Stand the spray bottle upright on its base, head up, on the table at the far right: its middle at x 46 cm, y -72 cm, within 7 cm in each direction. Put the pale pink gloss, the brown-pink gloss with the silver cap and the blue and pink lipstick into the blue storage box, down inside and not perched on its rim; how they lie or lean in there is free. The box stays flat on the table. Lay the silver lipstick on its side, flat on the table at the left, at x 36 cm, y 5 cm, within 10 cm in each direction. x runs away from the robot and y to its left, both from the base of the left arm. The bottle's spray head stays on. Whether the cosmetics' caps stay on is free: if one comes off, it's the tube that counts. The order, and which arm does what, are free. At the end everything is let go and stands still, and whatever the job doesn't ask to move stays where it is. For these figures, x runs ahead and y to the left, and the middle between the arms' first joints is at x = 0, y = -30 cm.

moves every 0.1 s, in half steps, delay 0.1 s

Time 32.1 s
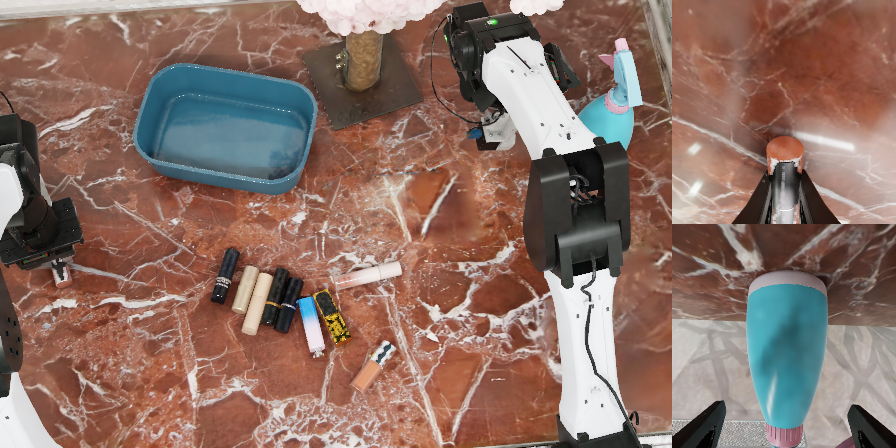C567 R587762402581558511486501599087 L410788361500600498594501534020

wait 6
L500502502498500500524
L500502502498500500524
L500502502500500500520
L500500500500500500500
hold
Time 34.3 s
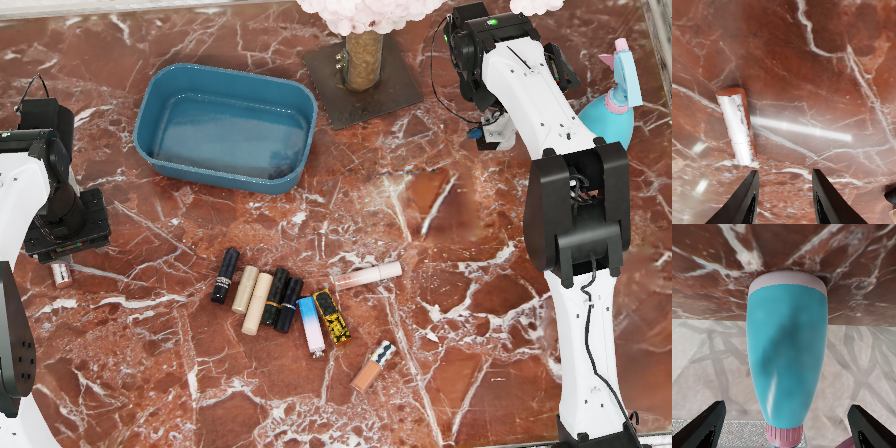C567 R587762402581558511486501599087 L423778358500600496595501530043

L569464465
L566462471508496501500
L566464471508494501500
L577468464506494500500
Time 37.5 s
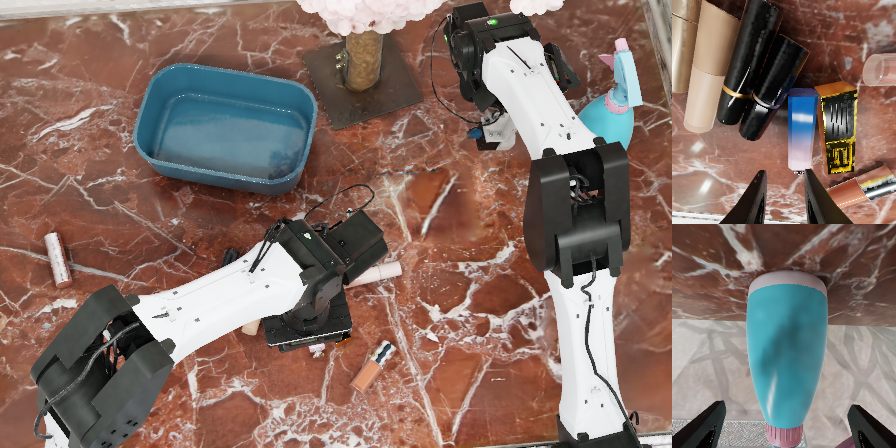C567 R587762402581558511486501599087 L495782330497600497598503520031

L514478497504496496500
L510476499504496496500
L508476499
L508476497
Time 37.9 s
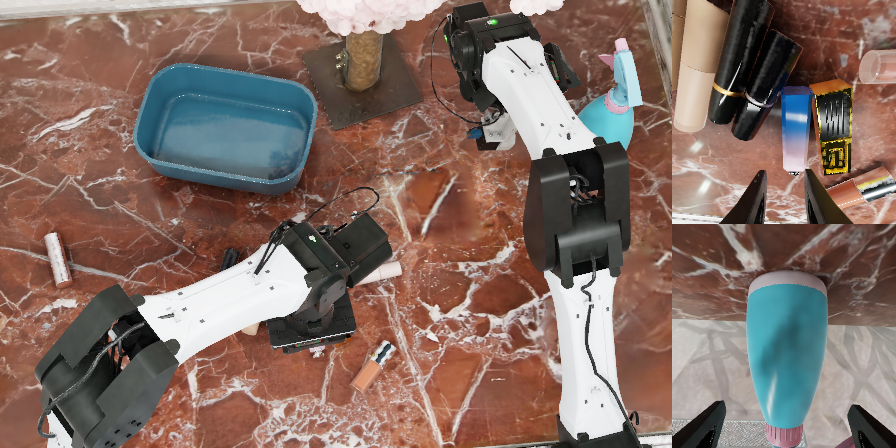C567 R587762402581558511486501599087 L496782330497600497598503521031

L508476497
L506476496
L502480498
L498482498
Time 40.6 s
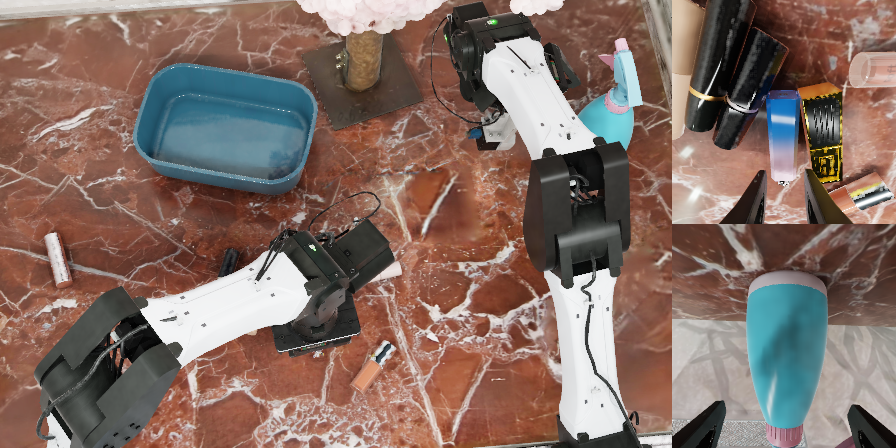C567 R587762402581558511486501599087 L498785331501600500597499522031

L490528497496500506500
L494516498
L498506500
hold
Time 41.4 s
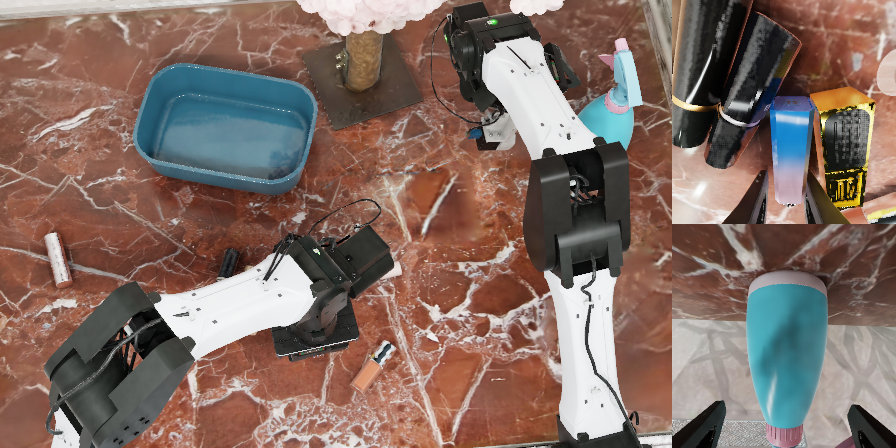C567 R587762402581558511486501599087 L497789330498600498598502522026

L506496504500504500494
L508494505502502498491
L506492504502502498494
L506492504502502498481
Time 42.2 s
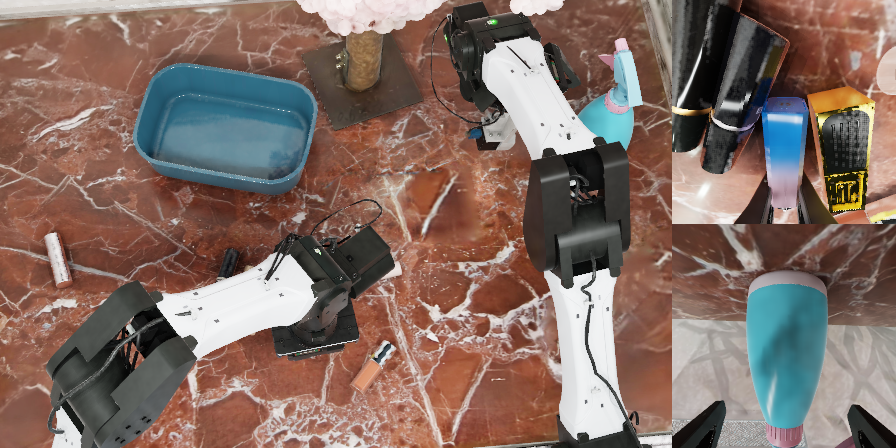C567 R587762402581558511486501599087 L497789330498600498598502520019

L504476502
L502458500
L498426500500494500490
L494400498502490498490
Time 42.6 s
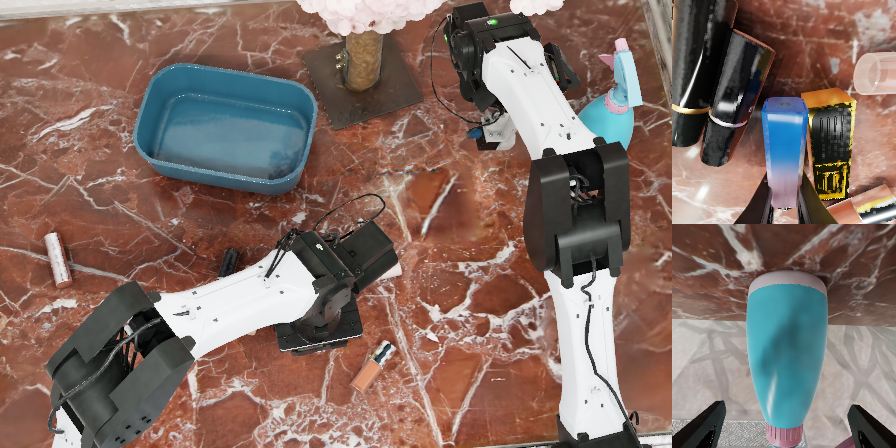C567 R587762402581558511486501599087 L499786332499600499598501520019

L487374511504476496490
L480360525507464492490
L472386544507460492490
L459420559504458494490
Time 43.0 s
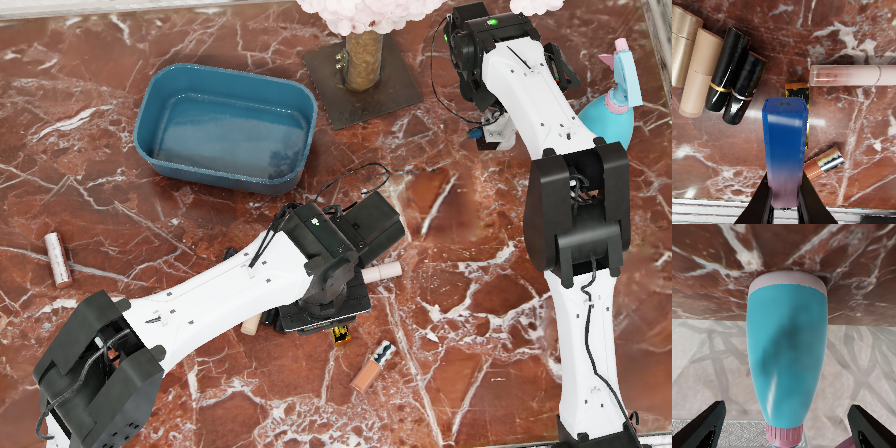C567 R587762402581558511486501599087 L501767337505600504596494529019

L455450563502460498490
L461470567502464498490
L468488574502466496490
L470506578500466496490
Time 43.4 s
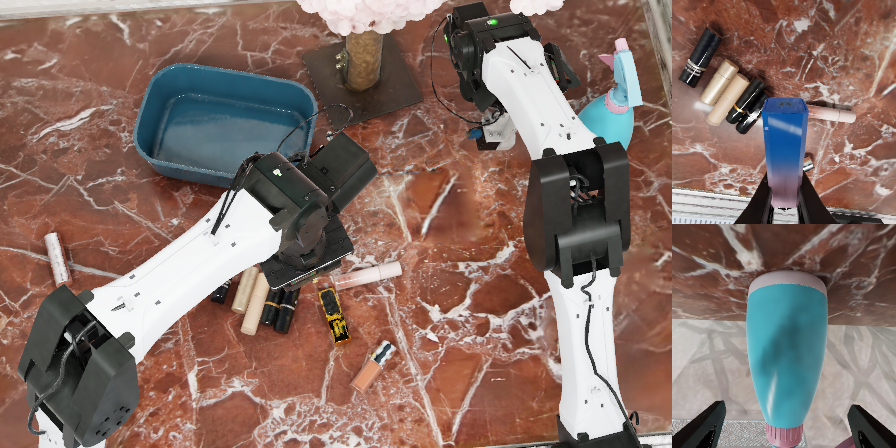C567 R587762402581558511486501599087 L496759349508599510589489545019

L469512582500466496490
L473508584502466494490
L477502584505466492490
L479502585505466492490
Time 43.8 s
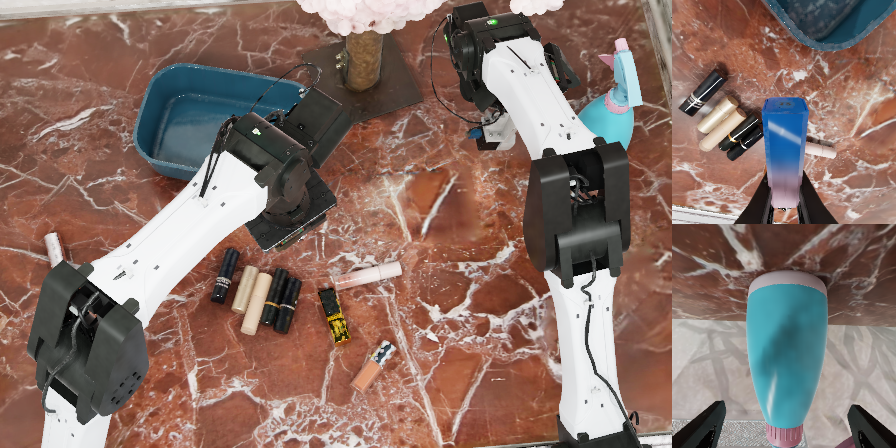C567 R587762402581558511486501599087 L492760363508599512580486558019

L479504587505466492490
L477506584503466492490
L475508584503464492490
L473510584503464492490
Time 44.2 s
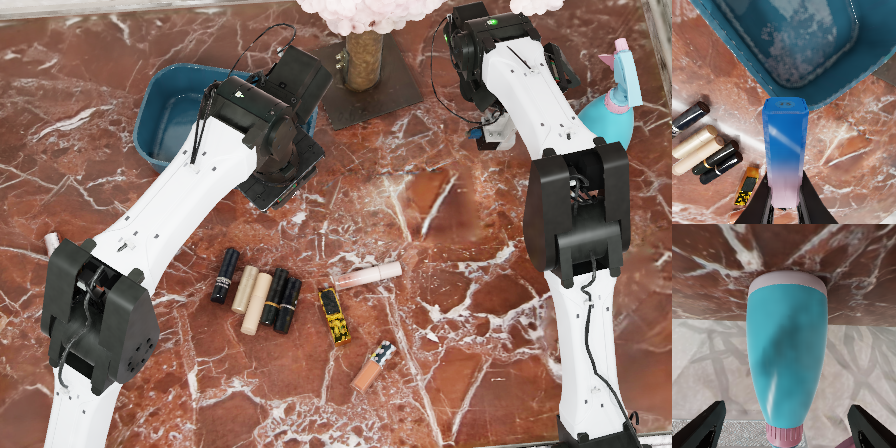C567 R587762402581558511486501599087 L489760375510598517571481568019

L473512582503464492490
L476522580503466492490
L478534578501464492490
L480542575501466492490
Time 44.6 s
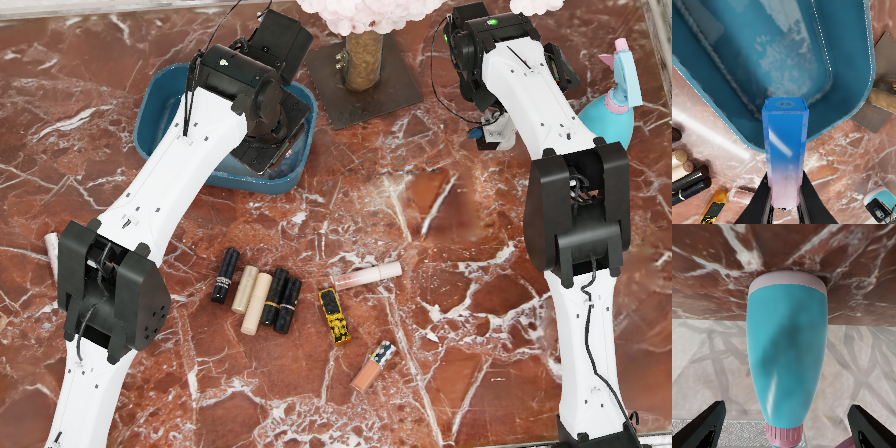C567 R587762402581558511486501599087 L486762391511597523557474578019

L487558567501464492490
L489570557501464492490
L494570552503466492490
L499550544507472492490
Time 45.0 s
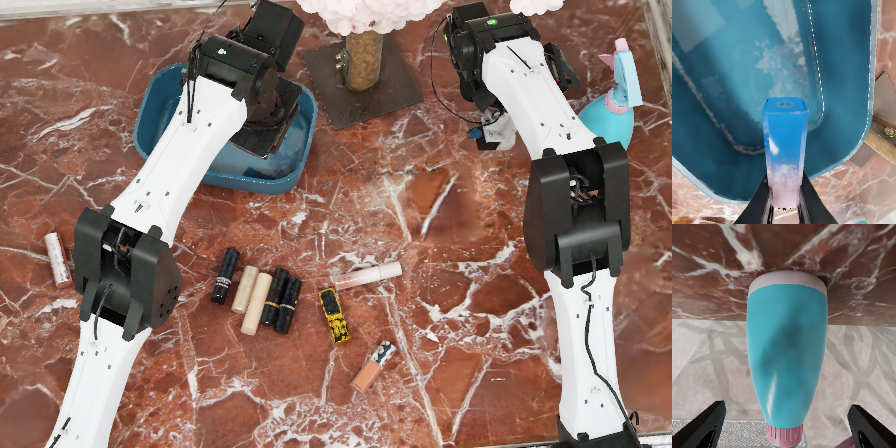C567 R587762402581558511486501599087 L484771400510596525544474586019

L501546538507478492490
L499544532506480494490
L500550528504482494490
L498552526502484496490
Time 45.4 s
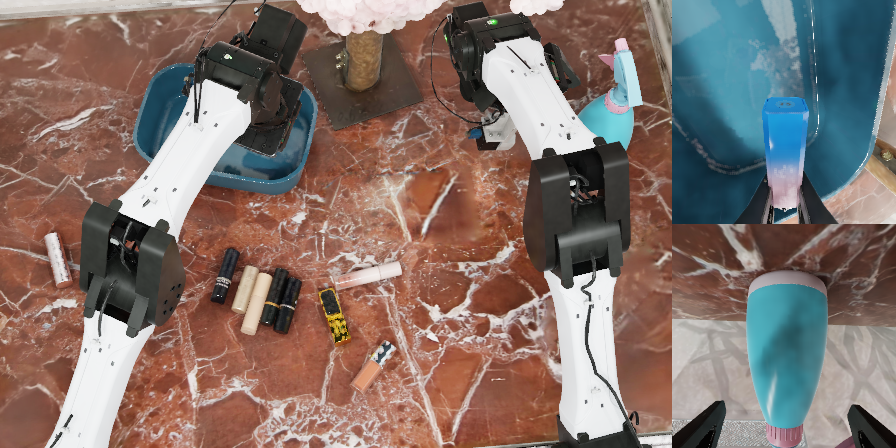C567 R587762402581558511486501599087 L485776404510595529537470588019

L496550522500486496490
L496544520500488498490
L495538518502490498490
L495534516502490498490
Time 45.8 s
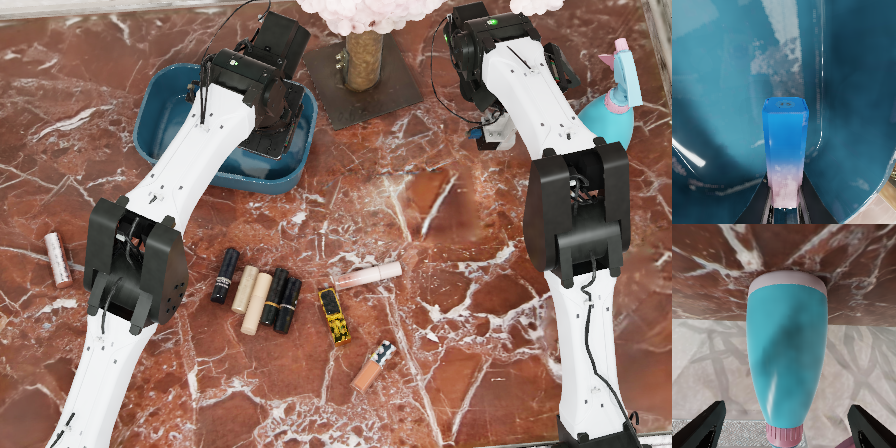C567 R587762402581558511486501599087 L486780405509595529534469589019

L495534516502490498490
L495532514500490496490
L495530512500492498490
L493530508498492498490
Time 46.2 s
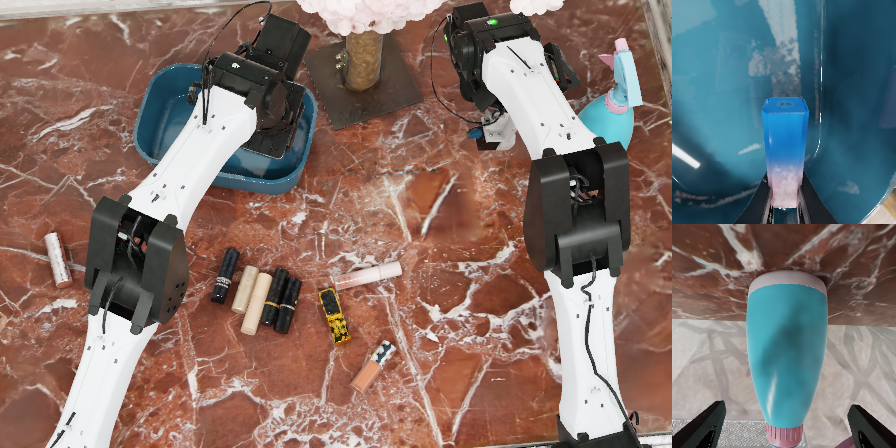C567 R587762402581558511486501599087 L486782407510595531532468589019

L494526506498494500490
L492524503498494500490
L492524503498494500490
L492524503498494500490
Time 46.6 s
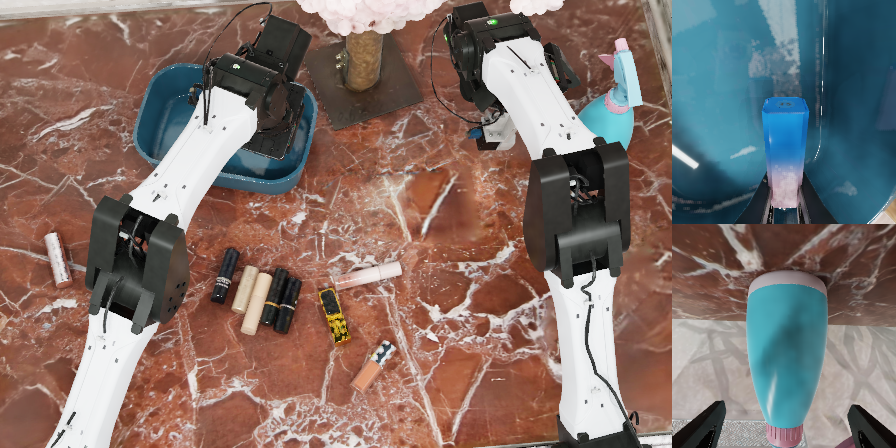C567 R587762402581558511486501599087 L486783407510595531531468589019

L494518504
L494512504
L496506502
hold
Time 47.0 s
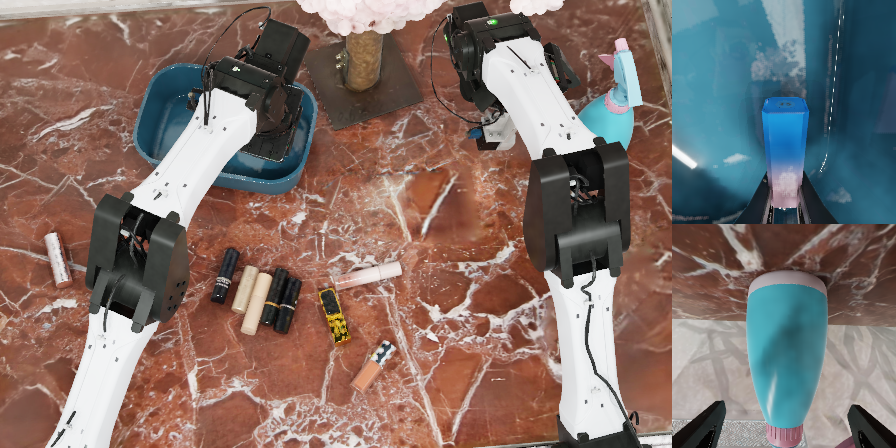C567 R587762402581558511486501599087 L485786407509595530529469590019

hold
L502496500
L502496500
hold
hold
hold
L502496500
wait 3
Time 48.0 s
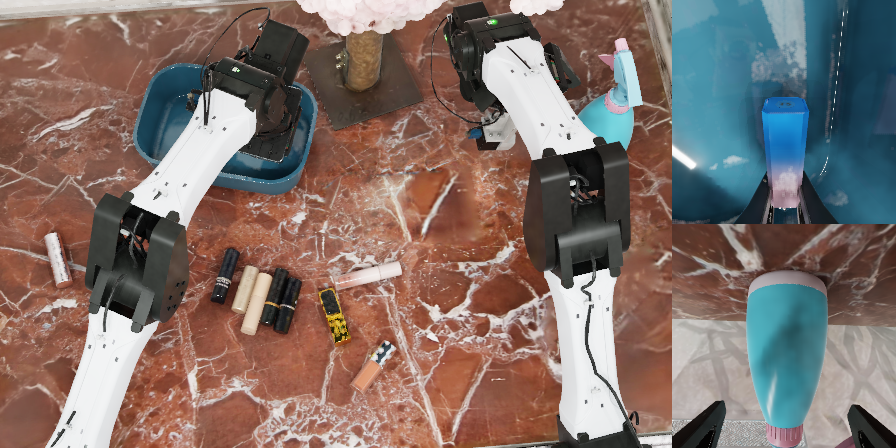C567 R587762402581558511486501599087 L485785407509595531529468590019

L500498498500500500519
L500502498498500500519
L500502498498500500516
hold
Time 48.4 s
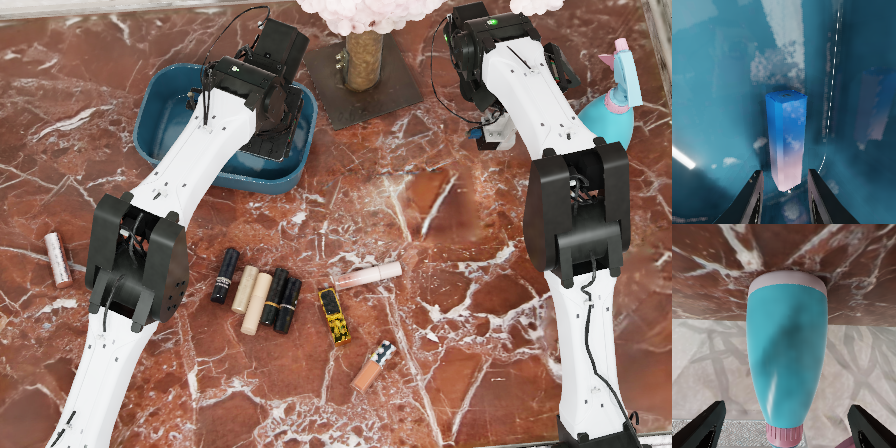C567 R587762402581558511486501599087 L485785408509595531529468590036

L500504498
L500504498
L495462484500504500500
L492418469500506500500
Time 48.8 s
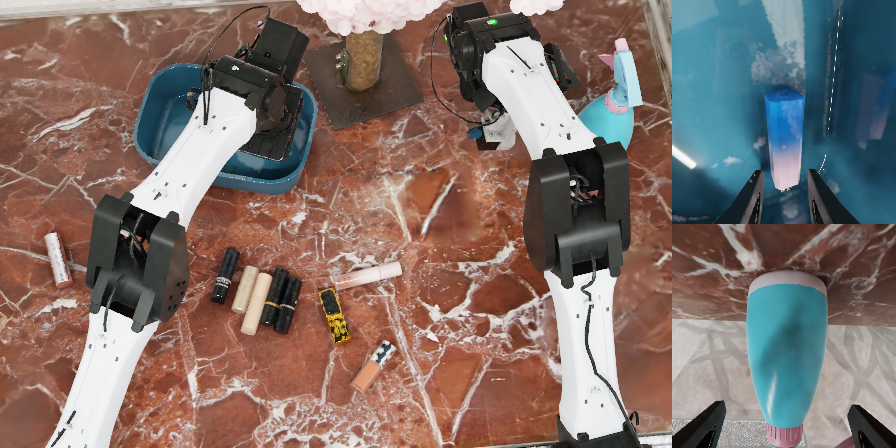C567 R587762402581558511486501599087 L485785407509595530529469591036

L493394455500522504500
L498370448502536504500
L507368438504550504500
L515378431504556504500
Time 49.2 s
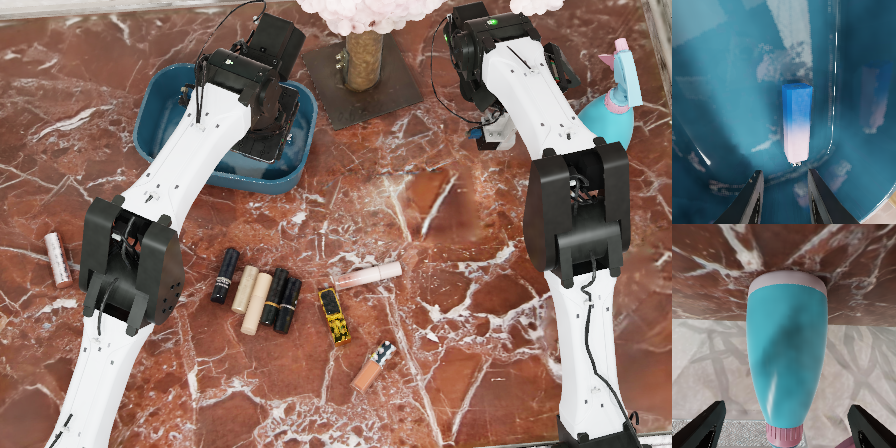C567 R587762402581558511486501599087 L483775401508596526539473588036

L525404418502560506500
L535428407497562508500
L542452399495564508500
L546462401497564508500
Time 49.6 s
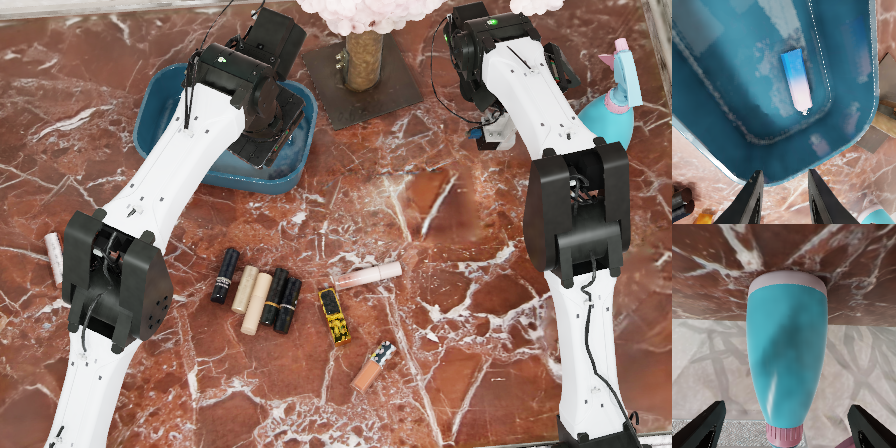C567 R587762402581558511486501599087 L486766390510597522562476575036

L544466403499562508500
L543462407502562504500
L543460409504562504500
L543462411504562502500
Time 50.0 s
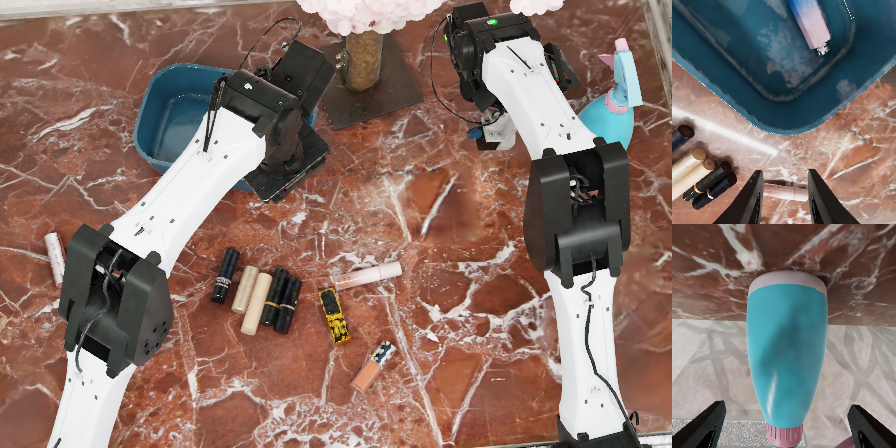C567 R587762402581558511486501599087 L491766377509598515580484558036

L545464413504560502500
L543468411502560502500
L541468411502560502505
L539470409500560504505
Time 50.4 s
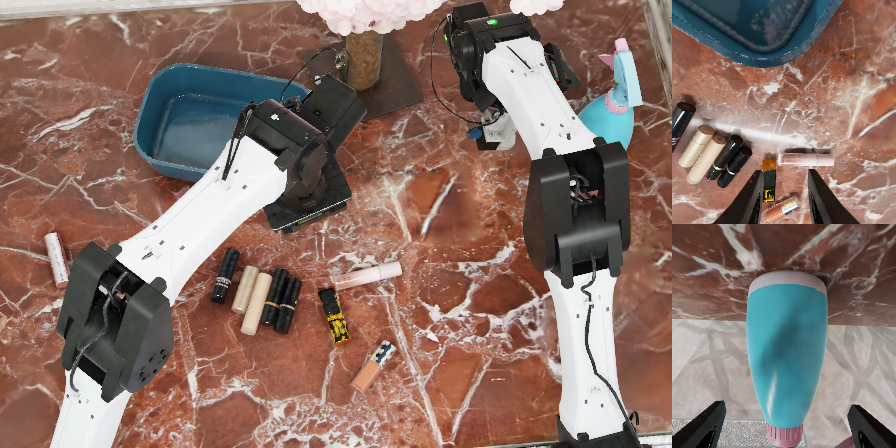C567 R587762402581558511486501599087 L499765363509599510595488530038

L537468407500560504500
L536470405500560504500
L532472402498560506500
L532472404498558506500
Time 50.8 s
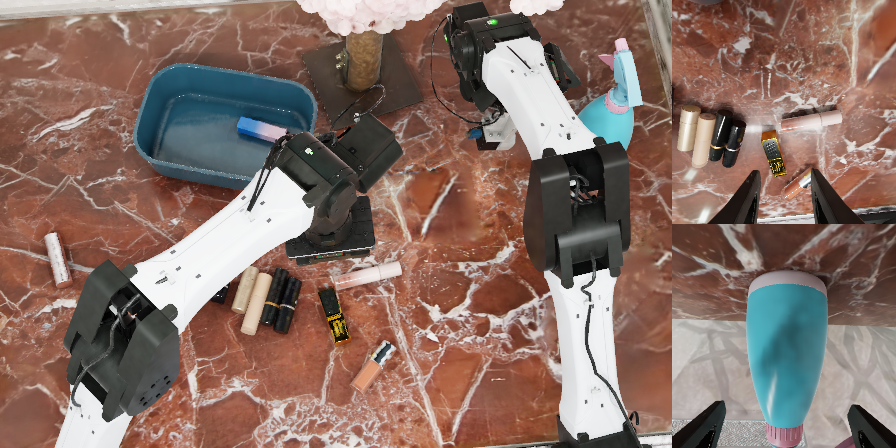C567 R587762402581558511486501599087 L506764350507600506600493503041

L531474406498558504500
L529478406498558504500
L525490410498558506500
L523500412498558506500
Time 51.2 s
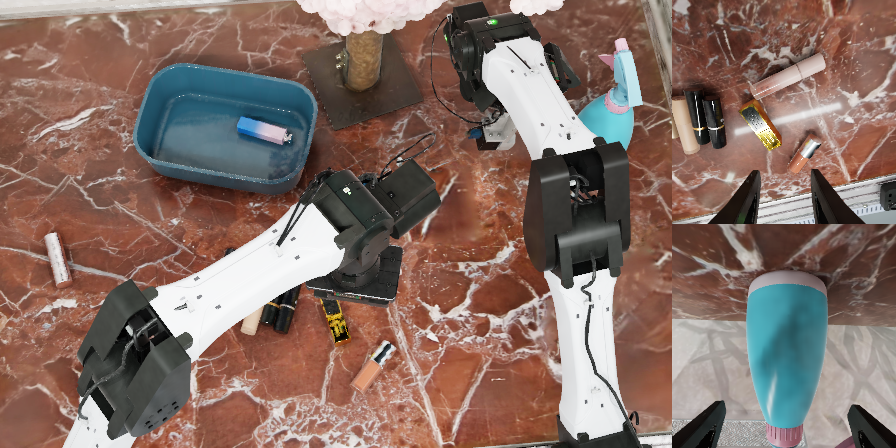C567 R587762402581558511486501599087 L512765338504600502598497479041

L518518425498556506500
L513530443498552504500
L509526465500542502500
L508526481502532498500
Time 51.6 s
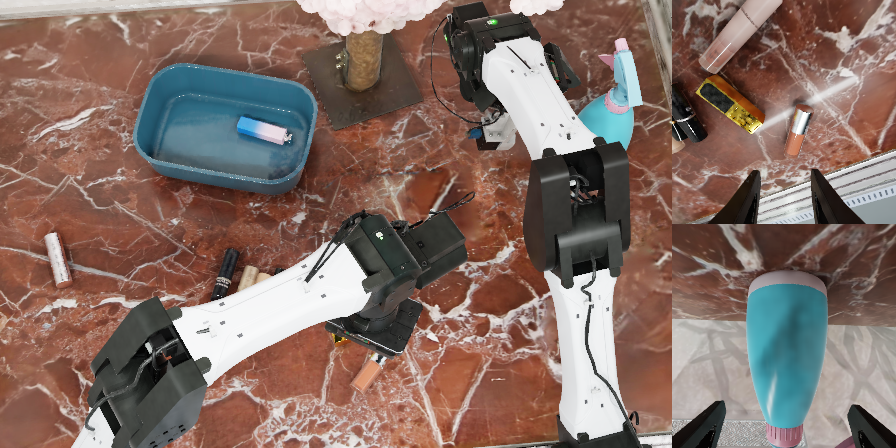C567 R587762402581558511486501599087 L514770326498600498588501452041

L509526491502524496500
L507530492502520498500
L507524492502516498500
L507522492502514498500
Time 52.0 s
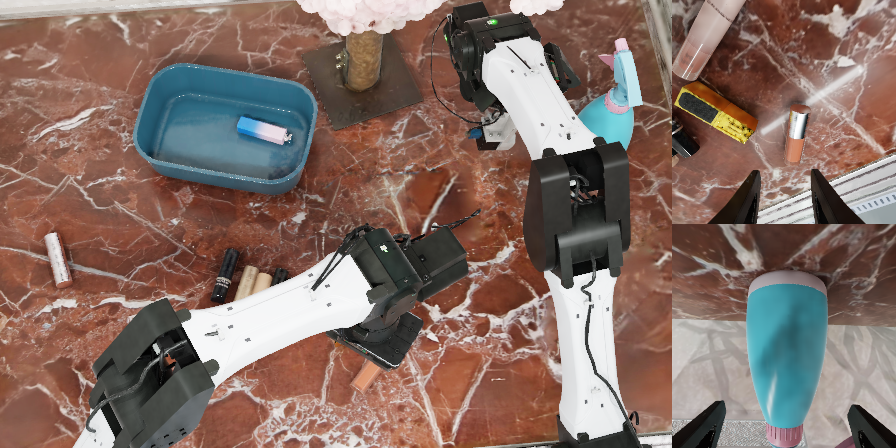C567 R587762402581558511486501599087 L514774326498600498584501446041

L505524492500514500500
L505526492500514500500
L503526492500512500500
L501526490500512500500
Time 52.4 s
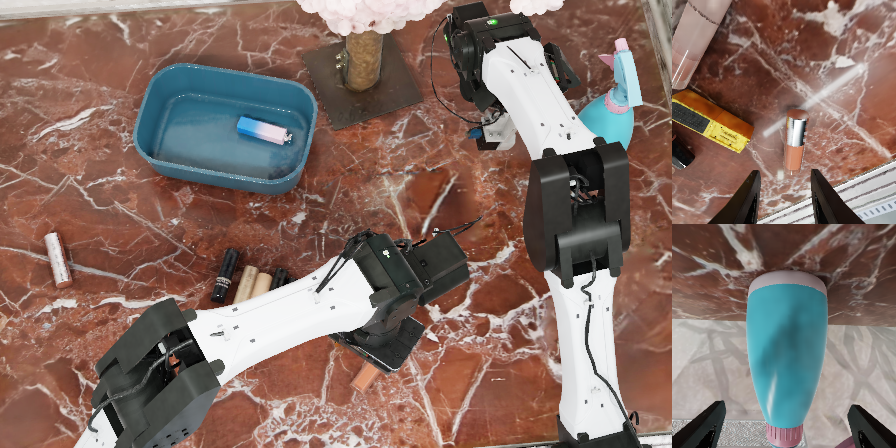C567 R587762402581558511486501599087 L515777325498600499582501443041

L503518490500510500500
L503512492500508500500
L503508492500508500500
L501506492500506500500
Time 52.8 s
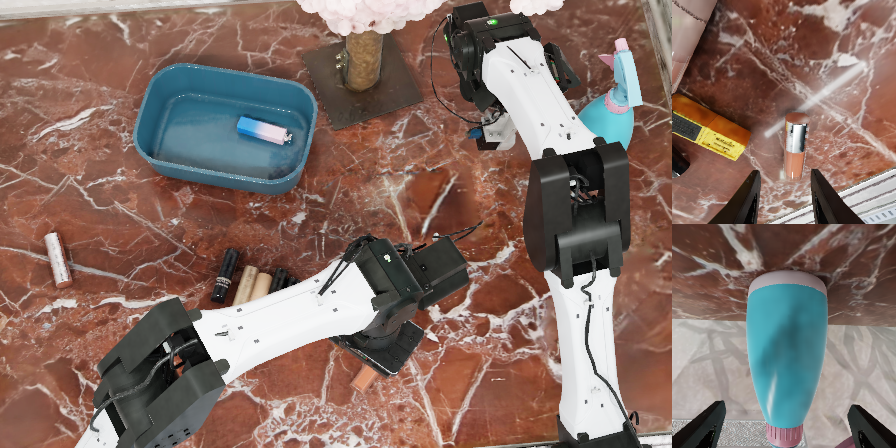C567 R587762402581558511486501599087 L515779325498600499581501441041

L501506492500506500500
L501506492500506500500
L500504494
L500500496
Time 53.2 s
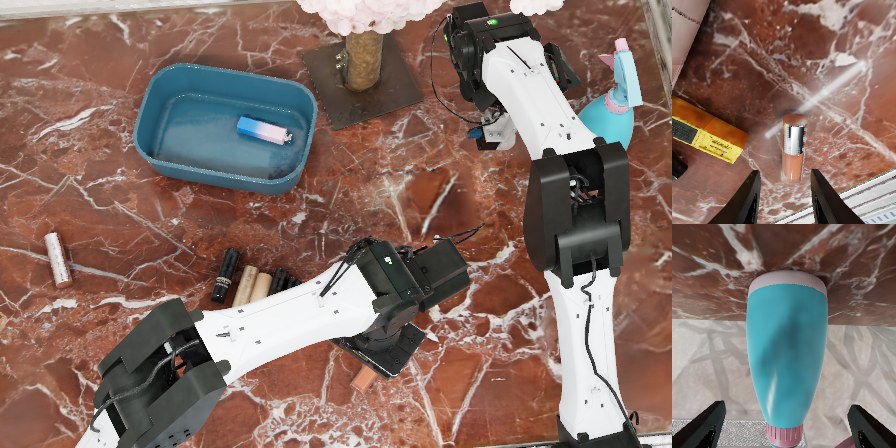C567 R587762402581558511486501599087 L515780324498600499580501440041

hold
hold
hold
hold
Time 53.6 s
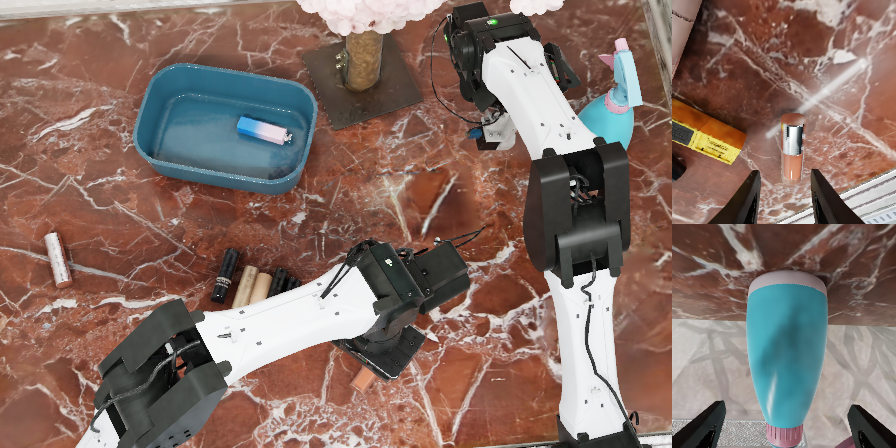C567 R587762402581558511486501599087 L515780324498600499579501439041

hold
L504512494
L507522491
L511528487
L511520493
L508522499
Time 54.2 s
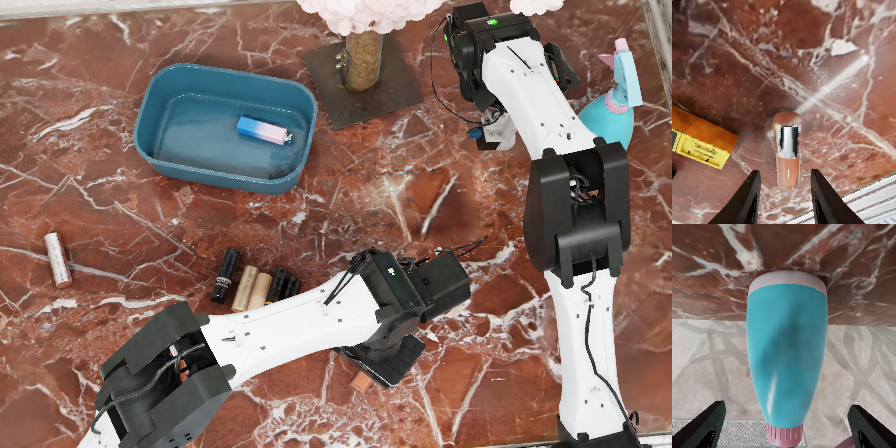C567 R587762402581558511486501599087 L516782322498600499578501437041

L504526504500494500500
L500530502500494502500
L500528504500494502500
L500528504500494500500
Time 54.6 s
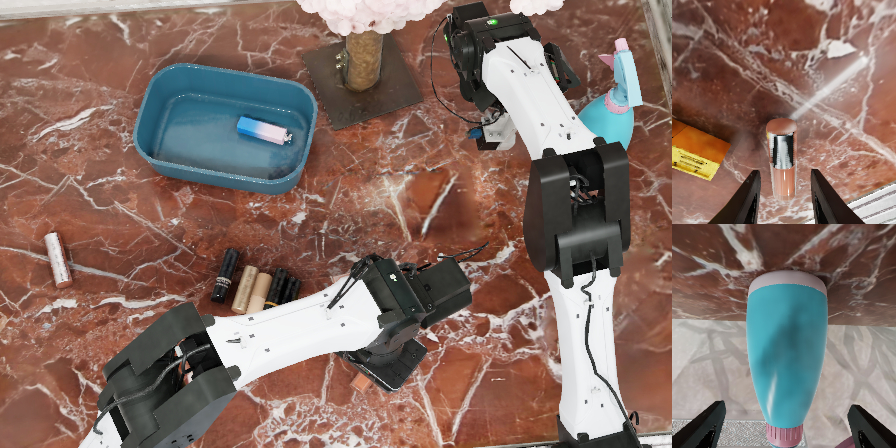C567 R587762402581558511486501599087 L516785322498600499578501437041

L502526504500494500500
L502522502500494500500
L502516504500494500500
L502512502500494502500
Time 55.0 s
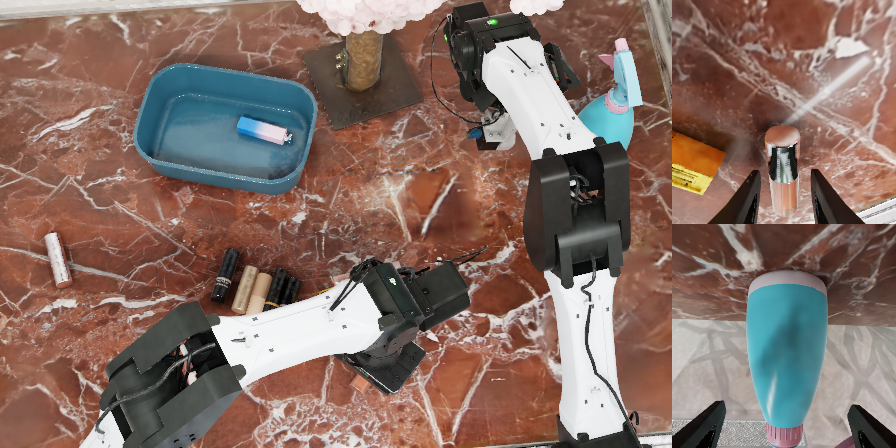C567 R587762402581558511486501599087 L516787322499600499578501437041

L500510502500494502500
L500510502
L500508502
L500506502
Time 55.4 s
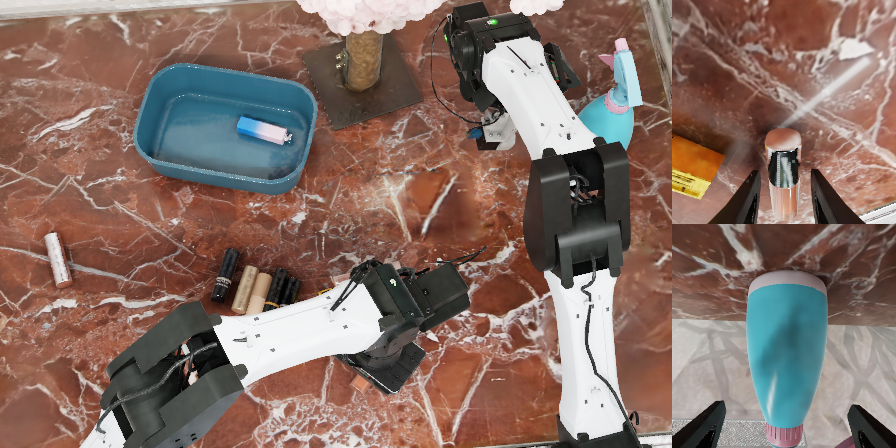C567 R587762402581558511486501599087 L516788322498600499578501438041

L502504502
hold
hold
L502496502
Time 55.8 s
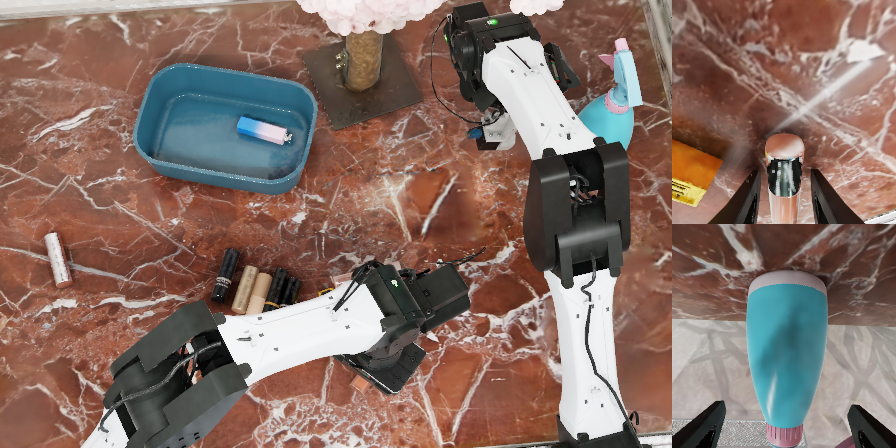C567 R587762402581558511486501599087 L516789322497600499580501439041

L502496502
L502496502
L502496502
L502496502
L502496502
L502496502500500498460
L502496500500500498460
L502498500500500498480
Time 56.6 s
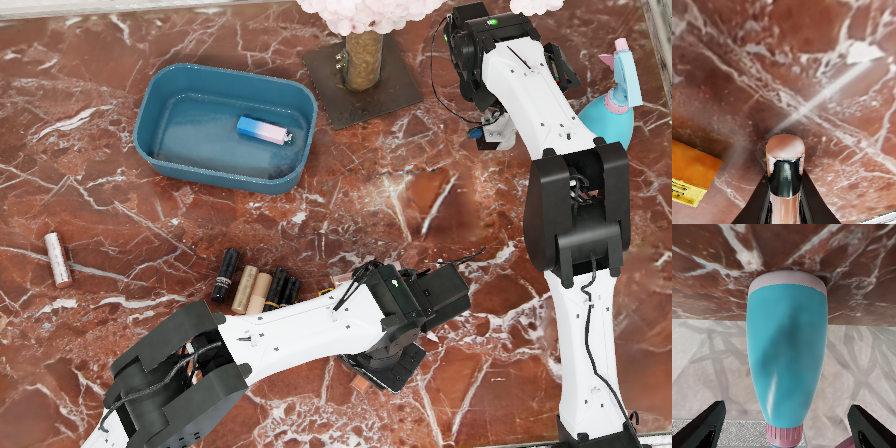C567 R587762402581558511486501599087 L516789322498600499580501439021

L502498500500500498479
L502498500500500500479
L500452500500502500490
L500408500
L491372509504512500490
L475354514506522502490
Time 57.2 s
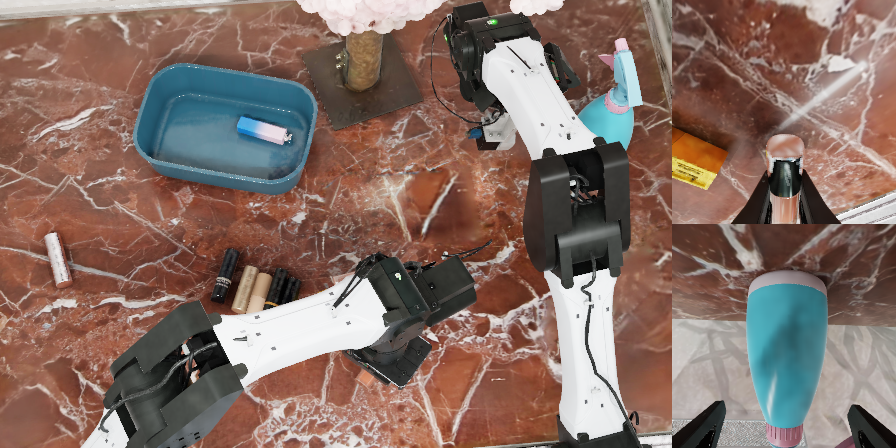C567 R587762402581558511486501599087 L519781324500600500579500439021

L443368536508532507490
L417386560509536509490
L404428575509534513490
L408458575507532513490
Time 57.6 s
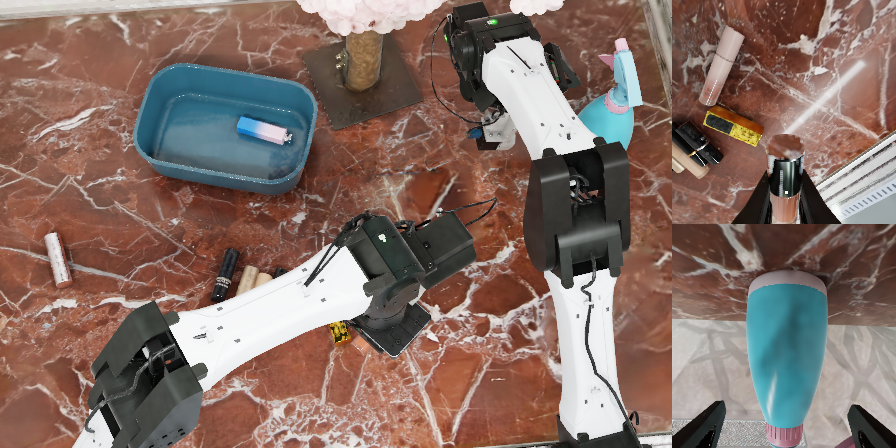C567 R587762402581558511486501599087 L513764333500600505571504430021

L422476568507534509490
L451480540506528504490
L453480540506528502490
L450482546508528503490
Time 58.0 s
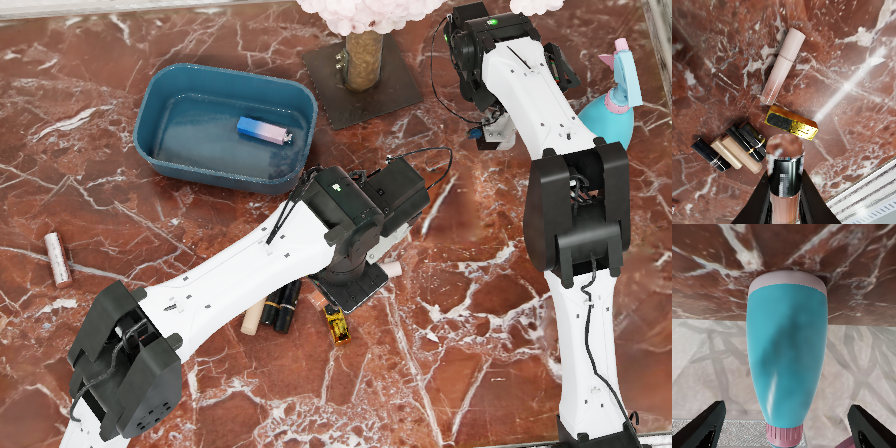C567 R587762402581558511486501599087 L503763343497600507563508422021

L441484560508530501490
L452484548508522501490
L454484553510522499490
L456484553510526499490
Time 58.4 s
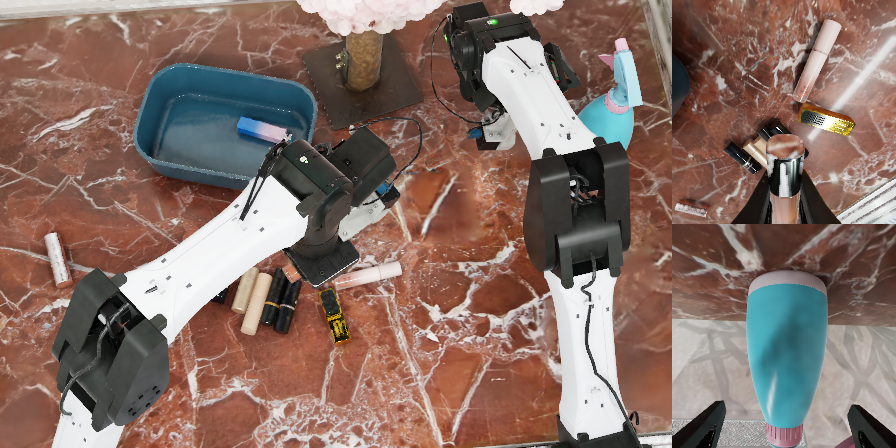C567 R587762402581558511486501599087 L495763352496600509556510417021

L449484562510530499490
L458484549508522499490
L456484553510522499490
L460484555510526499490
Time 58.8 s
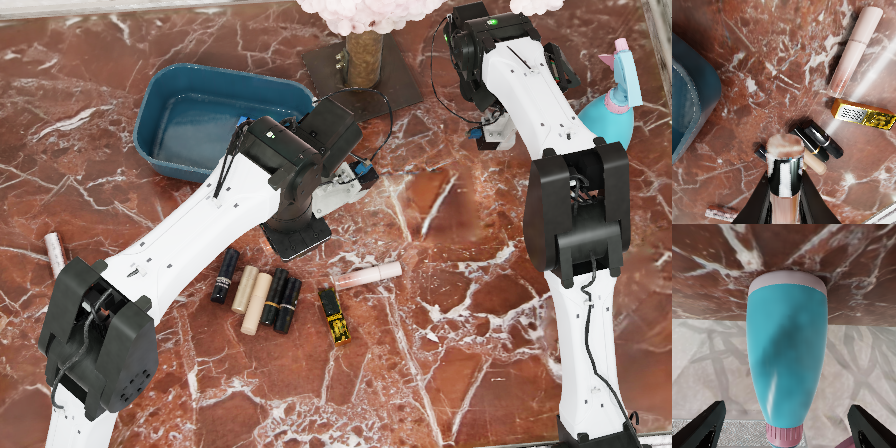C567 R587762402581558511486501599087 L488763360497599512548512413021

L455484565510530499490
L466484551510522499490
L465486557510522499490
L465492561510526499490
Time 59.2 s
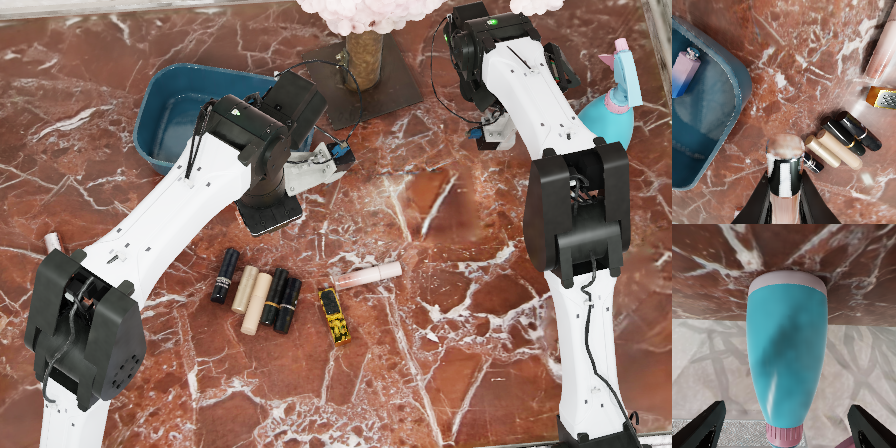C567 R587762402581558511486501599087 L481761368498599515540515410021

L458496573510530499490
L467502558506522498490
L465508559504522500490
L467508560504526500490
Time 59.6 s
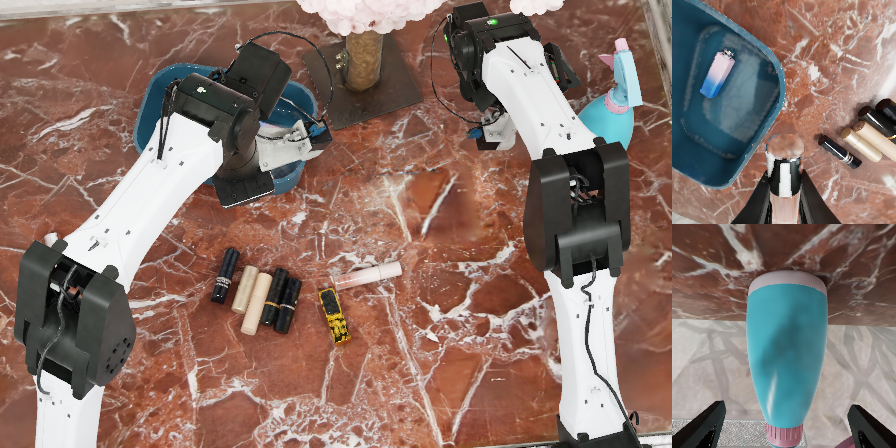C567 R587762402581558511486501599087 L473760378499598520532519407021

L462506571506530500490
L472506552504524498490
L468506554504524498490
L467506558504526498490
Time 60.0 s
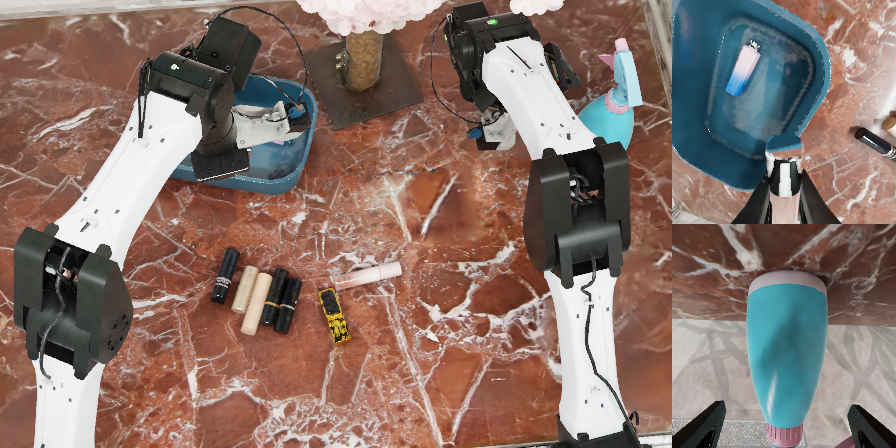C567 R587762402581558511486501599087 L467760386499598522524522405021

L462506571506530496490
L472508550502522498490
L470522548502524498490
L476530550502526498490
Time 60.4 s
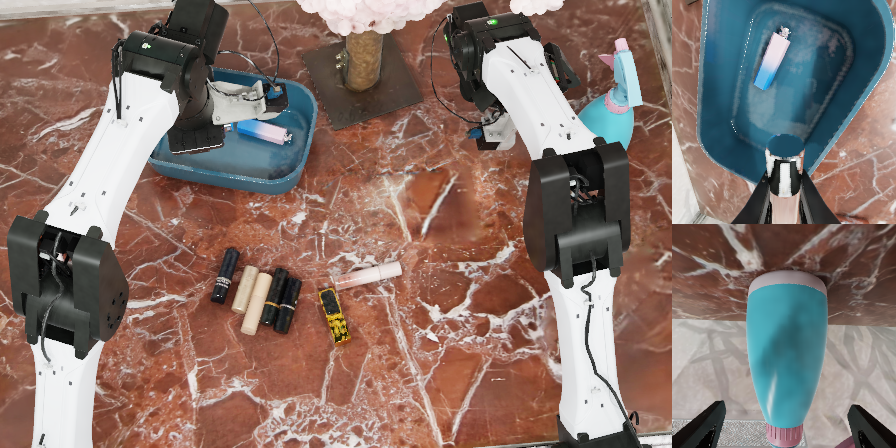C567 R587762402581558511486501599087 L460760397501597526515526405021

L475538562502530498490
L481554569504530496490
L483568565506530496490
L492572552506530496490
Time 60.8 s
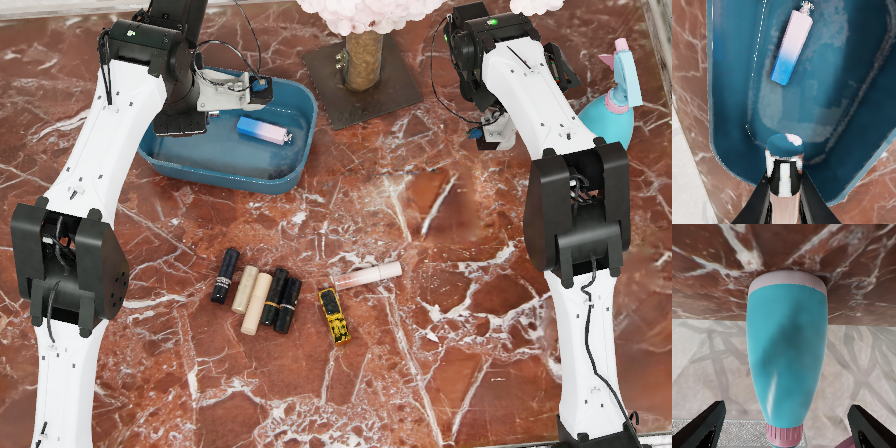C567 R587762402581558511486501599087 L456766405502596527505527404021

L505554541506524496490
L512552531504520496490
L514552525504516494490
L512552523502514494490
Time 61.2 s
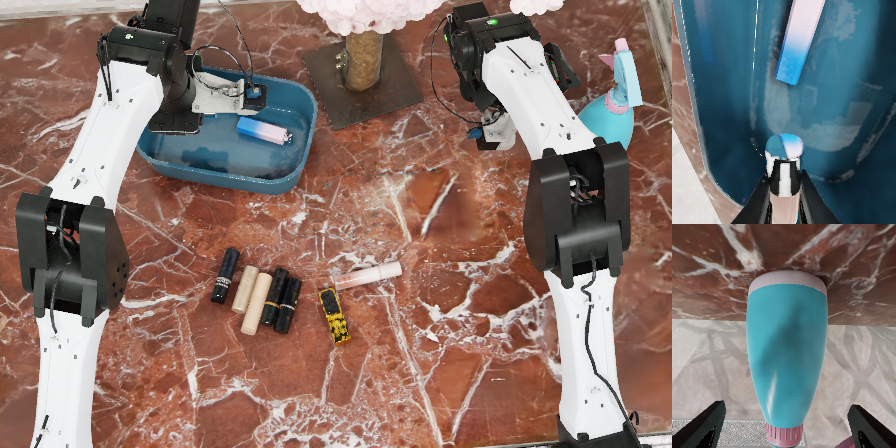C567 R587762402581558511486501599087 L455774410504596529495529404021

L513550519502512494490
L511546517500510494490
L509542513500508494490
L507538511500508494490
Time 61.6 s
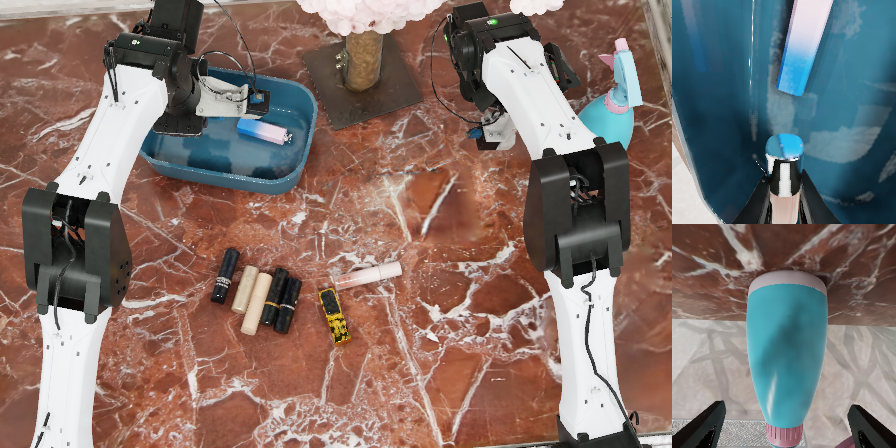C567 R587762402581558511486501599087 L456779413506595530492531405021

L507538509500508494490
L505540508498508496490
L506540506498506496490
L506536504496506496490
